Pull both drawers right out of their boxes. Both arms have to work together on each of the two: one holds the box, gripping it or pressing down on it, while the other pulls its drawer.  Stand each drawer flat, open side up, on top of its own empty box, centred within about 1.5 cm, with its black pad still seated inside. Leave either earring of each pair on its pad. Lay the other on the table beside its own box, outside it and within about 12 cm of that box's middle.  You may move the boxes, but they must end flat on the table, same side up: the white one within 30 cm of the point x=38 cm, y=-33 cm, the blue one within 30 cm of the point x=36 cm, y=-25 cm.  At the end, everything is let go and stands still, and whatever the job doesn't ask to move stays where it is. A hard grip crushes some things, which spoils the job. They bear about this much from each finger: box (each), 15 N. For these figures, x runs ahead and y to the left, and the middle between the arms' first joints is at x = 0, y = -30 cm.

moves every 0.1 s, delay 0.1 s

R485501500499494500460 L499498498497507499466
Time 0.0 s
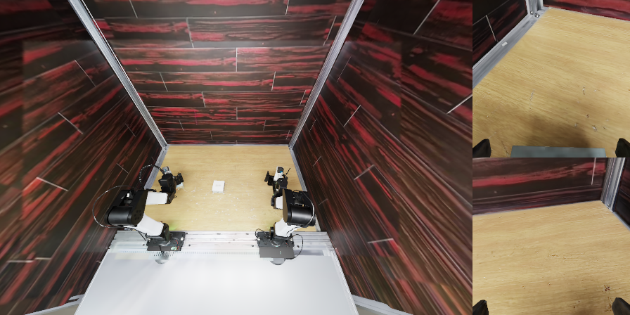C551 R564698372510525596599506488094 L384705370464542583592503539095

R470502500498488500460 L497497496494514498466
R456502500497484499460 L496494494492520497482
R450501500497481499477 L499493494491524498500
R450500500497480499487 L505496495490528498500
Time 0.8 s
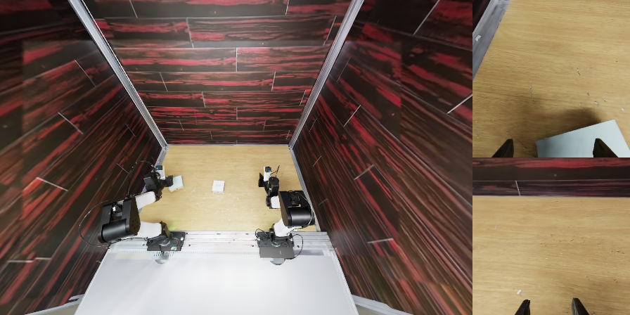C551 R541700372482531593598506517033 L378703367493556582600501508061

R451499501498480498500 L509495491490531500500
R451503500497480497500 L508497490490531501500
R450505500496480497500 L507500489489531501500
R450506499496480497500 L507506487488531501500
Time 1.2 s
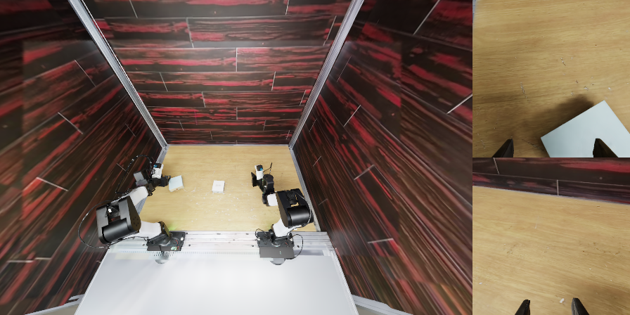C551 R526699373464532588593505536033 L376700366512563576599502483061

R450505499496480497500 L507507485488531501500
R451506498497479497500 L506506484488530502500
R451506498497479497500 L506505483489530502500
R451506497497479496500 L506504483489530502500
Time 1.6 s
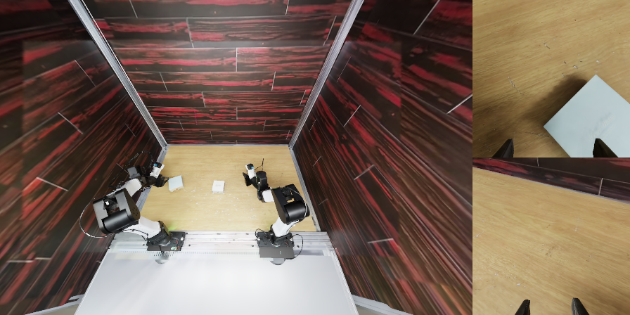C551 R511700374448536578584504554033 L374701364527573563591503458061

R450505497497479496500 L505505482490529502500
R450505496497479496500 L505505481490529502500
R450506496497479496500 L505506480490528502500
R451508494496479496500 L504506481490528503500
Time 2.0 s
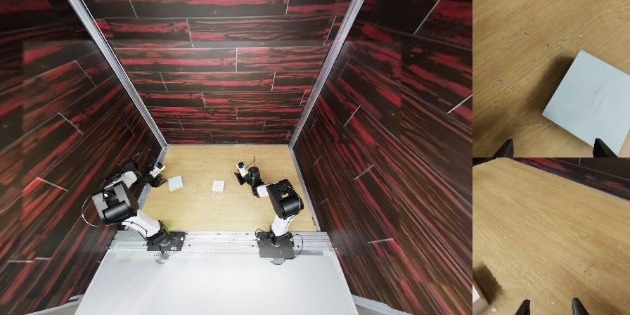C551 R496700375435538566572503569033 L372702362537580548577503436061

R451508494497479496500 L502506481490527504500
R466507494497484497500 L502506482492520503500
R469508493497485497500 L502506482493518503500
R472507493497486497500 L502506483493517503500
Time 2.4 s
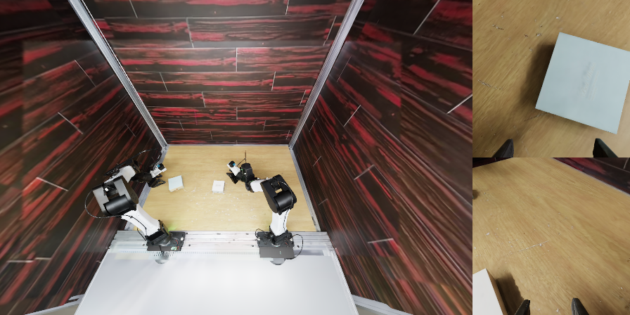C551 R482701376426541553559502581033 L371703361541584534560503420061

R469506494498486497500 L499505486493517503500
R476505494498489498500 L500504489494513502500
R481506494498490498500 L502504489494511501500
R483506495498491498500 L503504488494510501500
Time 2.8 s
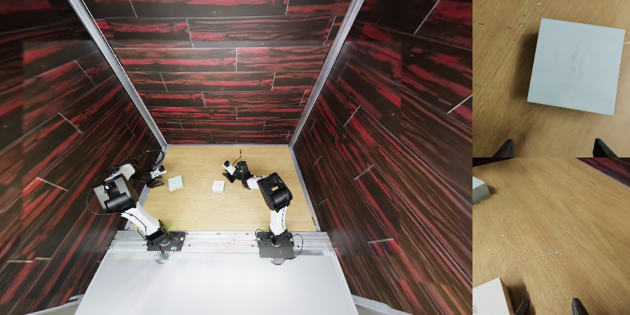C551 R475701376421543545550502587033 L370704359541587526549503413061

R482505495498492498500 L502503490495510500500
R482504494498492498500 L502503490495509500500
R484504494498492498500 L503503491495508500500
R486504495498493499500 L503503491495507500500
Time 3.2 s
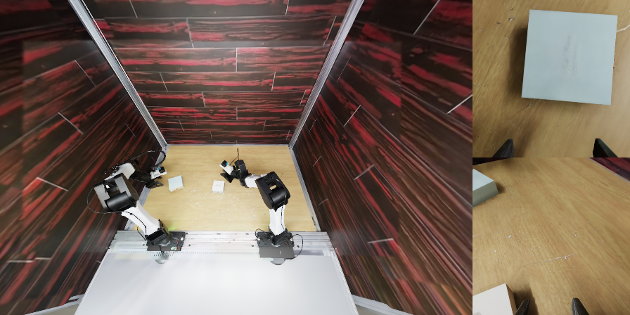C551 R471702375420544540545502589033 L369704358540589522543503410061

R487505496498493499500 L503503491495507499500
R486505495499493499500 L503503492495507499500
R488504495499494499500 L504502492495506499500
R491503495499495499500 L505501493496504498500
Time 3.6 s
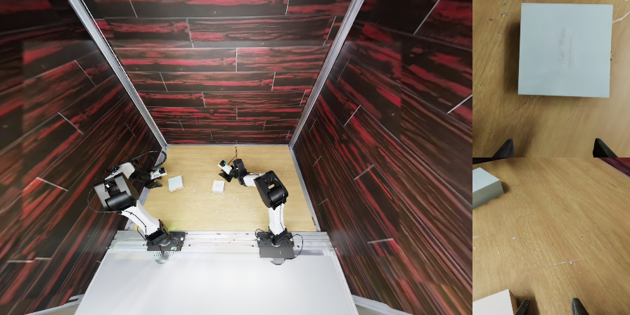C551 R468702376418545536542502591033 L368705357539590519539503408061

R494503495499496499500 L505501493496503498500
R494502496499497499500 L505501494496502497500
R494502496499497500500 L505501494496502497500
R494502497 L505501495497502497500
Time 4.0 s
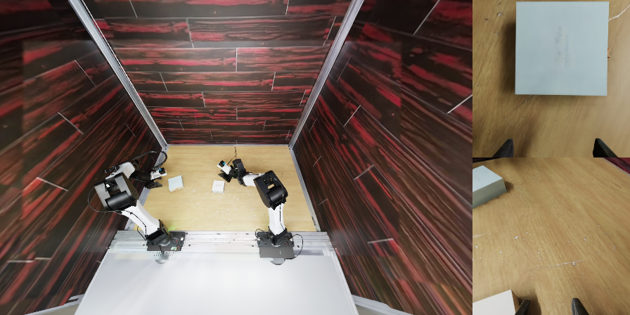C551 R467703375418546535540502592033 L368705357539590517537502407061

R495502497 L504501496498501498500
R497502498 L503500497
hold
hold
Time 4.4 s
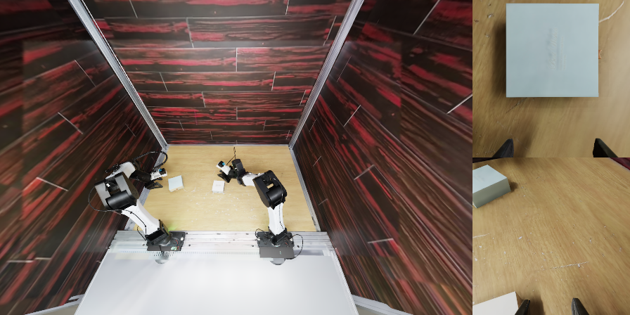C551 R466703374417546533538503592033 L369705356541590515536499407061

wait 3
L502508501
L504517502500501500500
L506525503
L506530503
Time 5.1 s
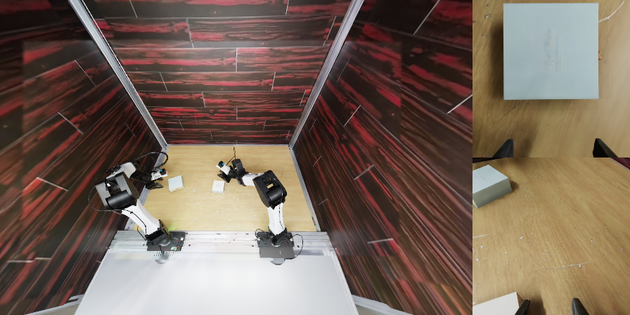C551 R466703374417546533538503592033 L370707356541590514535499406061

L505530504
L504528506
L506520508
L509513509
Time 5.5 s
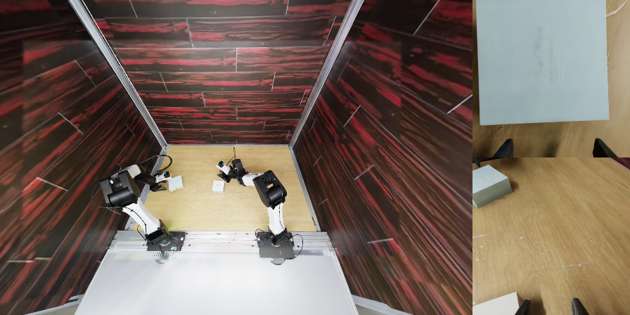C551 R466703374417546533538503592033 L373715356542590512533498405061

L515507511501499501500
L520504512501500500500
L524503512500501500500
L525503511500501499500
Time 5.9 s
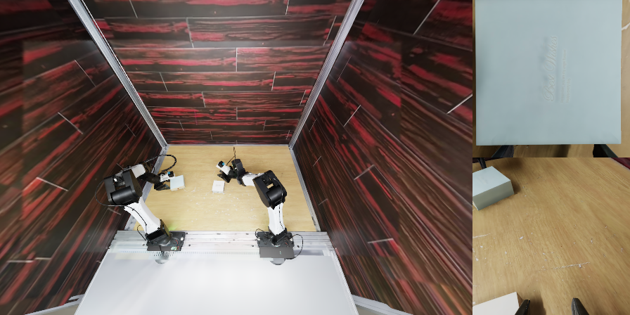C551 R466703374417546533538503592033 L378717359541590512530499405061

L525503511500501499500
L525503511500500499500
L525503511500500499500
L526503511500500499500
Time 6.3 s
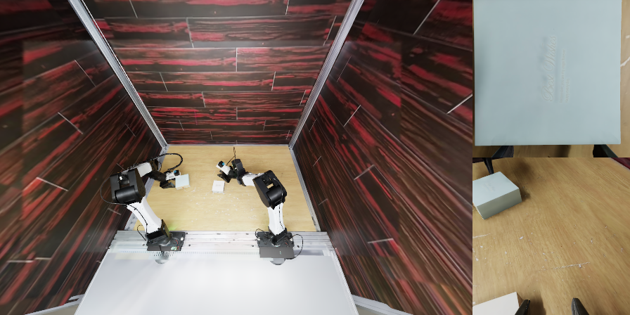C551 R466703374417546533538503592033 L387717362542590510525499403061

L526503512500501499500
L526503512500501499500
L525502513500501499500
L524500515501500499500
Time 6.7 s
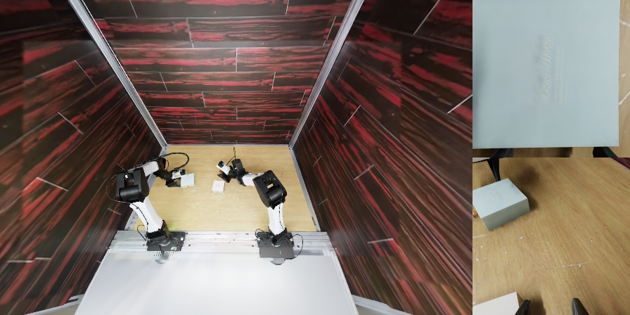C551 R466703374417546533538503592033 L396718364542590507520498402061

L524499516502500499500
L525499516502501499500
L518500513
L510499511
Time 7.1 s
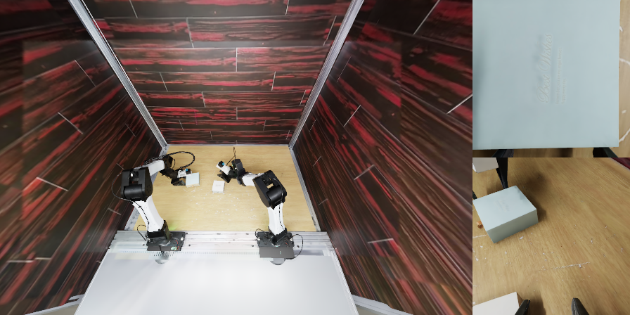C551 R466703374417546533538503592033 L404718366542590504515498401061

L503498509502497499500
L500497508502497499500
L497487507502497499500
L494477507502497499500
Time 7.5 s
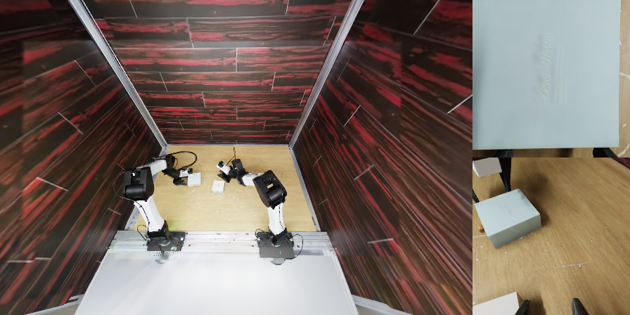C551 R466703374417546533538503592033 L406718367543590504514497401061

L492468506502497499500
L491463503502497499500
L494462501502490497500
L497462500504483494500
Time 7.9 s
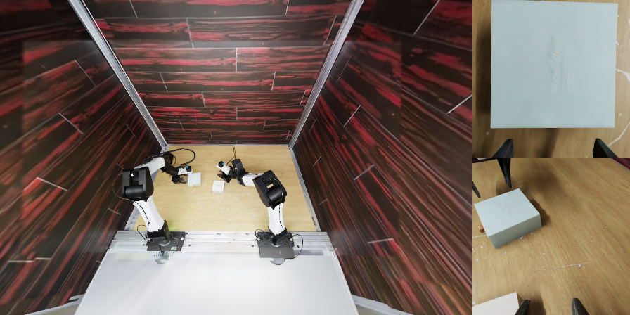C551 R466703374417546533538503592033 L404712368543590504517497401061

L501465499505477492500
L504469498505474491500
L507475499506472490500
L508478501507471490500
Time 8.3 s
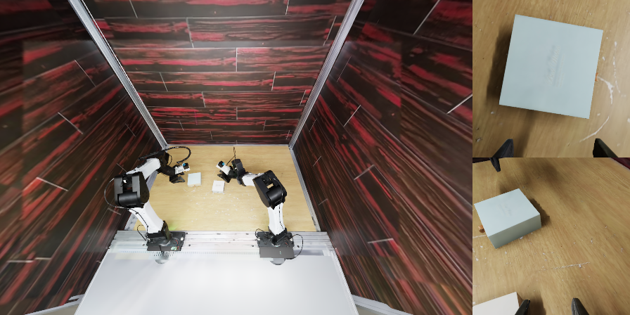C551 R466703374417546533538503592033 L405705365545588513534497406061

L509481502508471490500
L511482503510471491500
L513484503511471491500
L515485503512471491500
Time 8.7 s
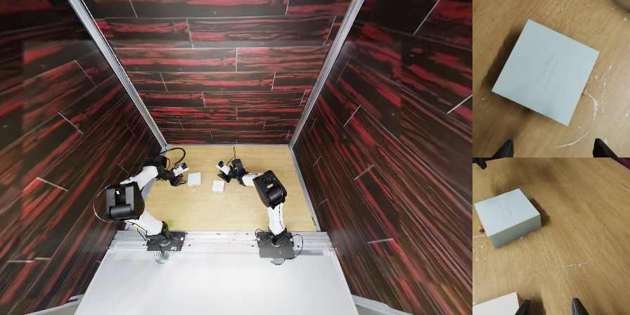C551 R466703374417546533538503592033 L408702360546585527557495418061

L514485505513470492500
L511486506514469494500
L509486507515468495500
L507486508516467495500
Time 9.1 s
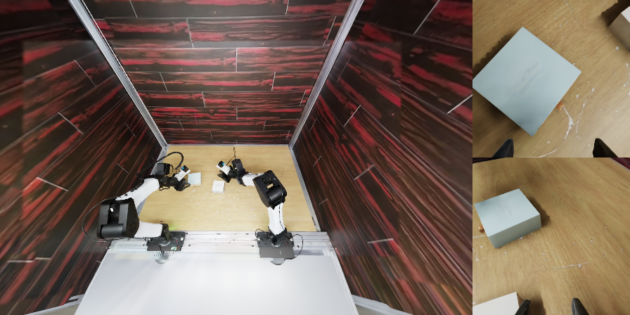C551 R466703374417546533538503592033 L415702354543580542574495433061

R486502500499496497500 L504487509516467496500
R471504499499491495500 L502487510517466496500
R460507498498487493500 L500488512518465496500
R458512493496485491500 L498489512518464496500
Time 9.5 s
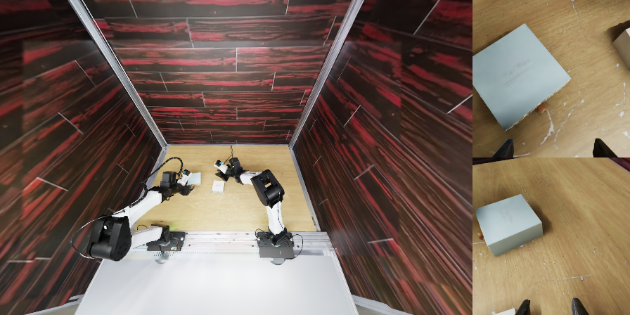C551 R460702376416546530534501594033 L421704349533576556588497452061

R462517490495485489500 L496490514519464496500
R464519489494485488500 L494491514520463496500
R467519488494485489500 L492491515521464496500
R472518487494486489500 L490491516520467496500
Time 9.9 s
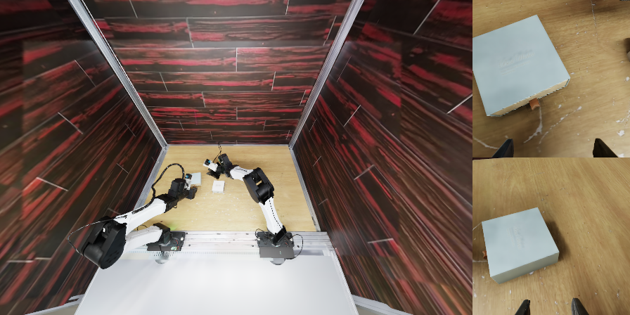C551 R444703377416552518520498598033 L425708347517572568597501474061

R480518486494488490500 L489490516519470496500
R491516486494491492500 L489486516517476496500
R494515487494492493500 L490486514516479496500
R494513489495493494500 L491487513515482496500
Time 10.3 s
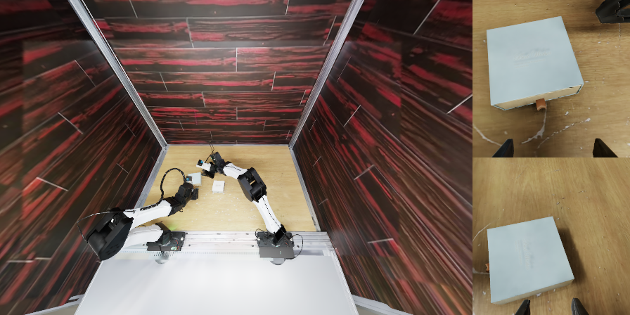C551 R435705377419557509510498599033 L425710348502566575600504494061

R492510491496493495500 L492491510513484496500
R493509490496494495500 L492492509512485497500
R494509489496494496500 L493491508512487497500
R495509490496495496500 L494490508511488497500
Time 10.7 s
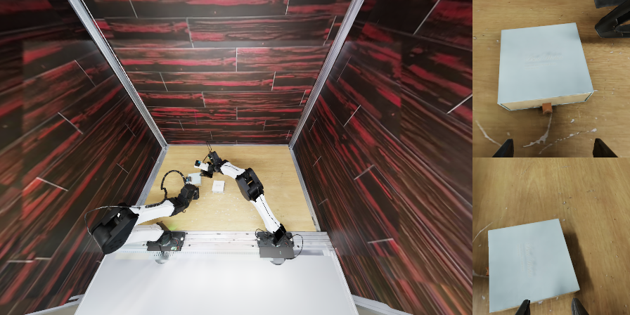C551 R432706376420560506505498600033 L424712348494562578600504504061

R495509491495495496500 L494490507511488497500
R494509491495495496500 L494491507511488497500
R497508491496495497500 L495490507510490497500
R501508490496496497500 L495489508510491497500
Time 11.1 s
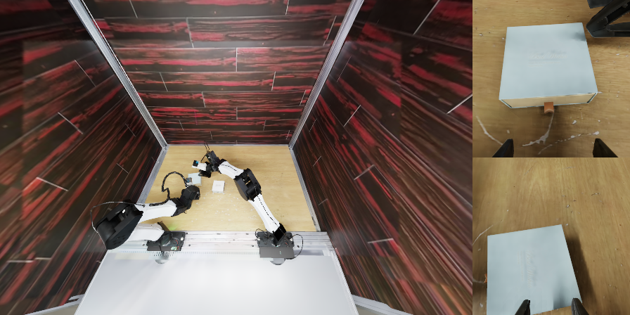C551 R429707377421561503502498600033 L424713348490561579599504510061

R503507490496497498500 L495487508509492496500
R503506492496498498500 L495487508509493497500
R502505492496498498500 L496487507508494497500
R502506492496498498500 L496488507508494497500
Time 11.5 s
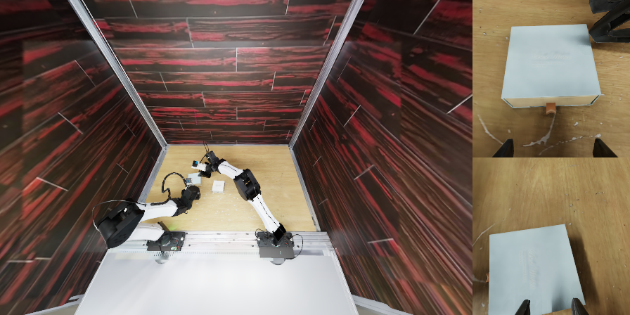C551 R429708376422562502501498600033 L424713349488559580599504512061

R502505493497498499500 L497489506507495497500
R501503495 L498492505506497498500
R500502497 L499495503503499499500
R500502499 L499498501
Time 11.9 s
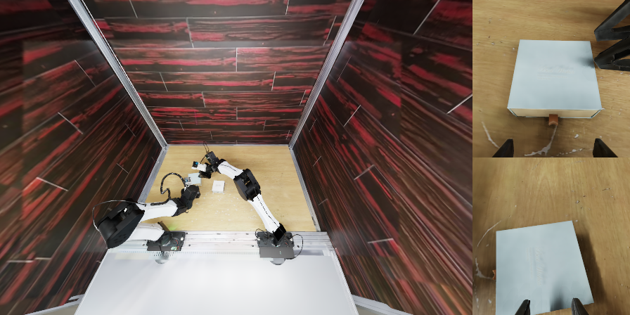C551 R429708374422563499500501600033 L423710350486555582599501517061

R501502499
hold
hold
hold
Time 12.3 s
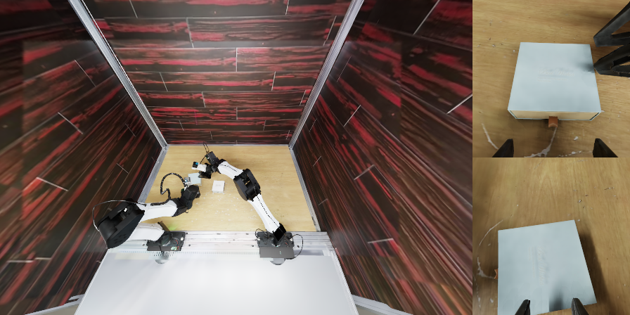C551 R429709374422563499499501600033 L423710350486554583599500517061

hold
hold
hold
hold
hold
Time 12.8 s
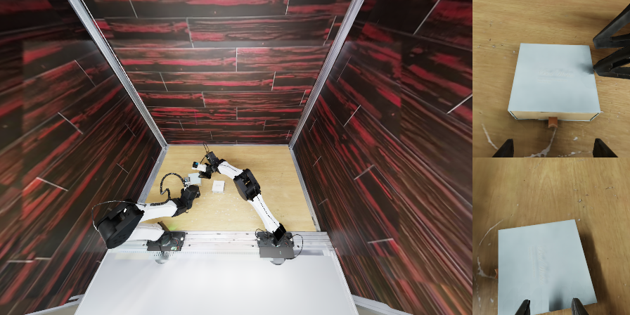C551 R429709374423563499499502600033 L423710350486554583599500517061

hold
R499498501
R499498501
R499498501
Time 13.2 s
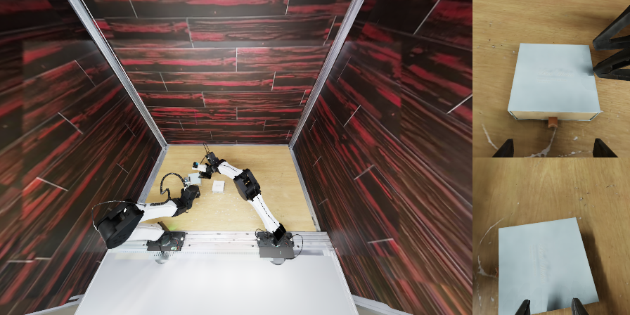C551 R430710374423563498499502600033 L423710350486554583599500517061

R494503500 L500509502500500500465
R488507498500502500500 L499517505500501500465
R485512497 L499523508500501500482
R485515497500504500500 L499522510
